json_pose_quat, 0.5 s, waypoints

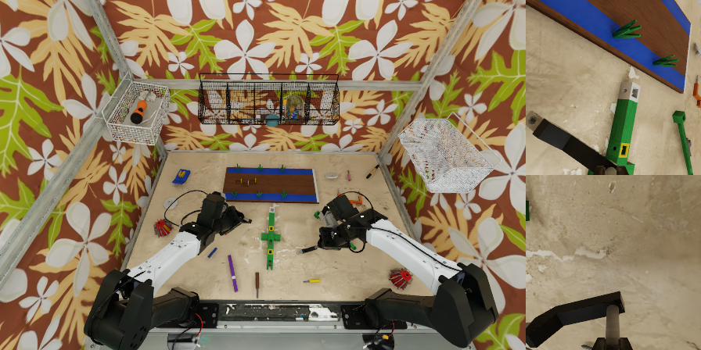R 208 -150 92, 9 33 -94, 10 -94 -33, 8. L 305 143 116, 58 -49 -65, 17 -70 69, 8. Camera -109 64 874, 63 0 -78, 0 -100 1
{"right": {"position": [0.208, -0.150, 0.092], "rotation": [0.168, -0.984, -0.041, -0.053], "gripper": 0.008}, "left": {"position": [0.305, 0.143, 0.116], "rotation": [0.334, 0.887, 0.194, 0.254], "gripper": 0.008}}

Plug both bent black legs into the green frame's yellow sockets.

{"right": {"position": [0.221, -0.127, 0.107], "rotation": [0.230, -0.949, -0.181, -0.121], "gripper": 0.000}, "left": {"position": [0.259, 0.101, 0.140], "rotation": [0.409, 0.831, 0.311, 0.212], "gripper": 0.000}}
